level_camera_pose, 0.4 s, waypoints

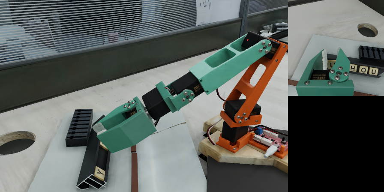R -57 218 341, -84 51 -15, -20 -4 98, 16. Camera 298, 0 42 91, 100 1 0
R486555335416551485480496598016

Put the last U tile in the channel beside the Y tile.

R484556334415550484483503599009
